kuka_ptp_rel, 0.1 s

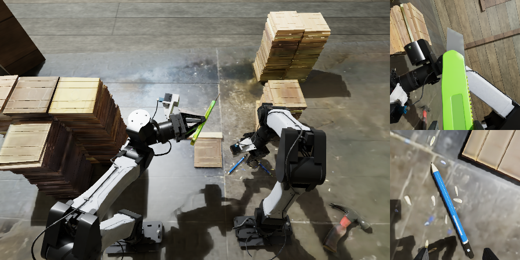R joints -7 100 63 -63 -18 -117, 262 -207 56, -12 32 -94, 94 33 -1, 51. L joints -22 68 39 30 54 -76, 265 -22 313, 25 -97 2, -27 -5 96, 33. Camera -117 9 875, 53 -2 -85, -5 -100 -1

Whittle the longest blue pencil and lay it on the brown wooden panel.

R: PTP_REL {A1 0.37, A2 0.13, A3 -1.93, A4 2.09, A5 0.00, A6 0.65}
R: GRIP(51.9)
L: GRIP(0.0)
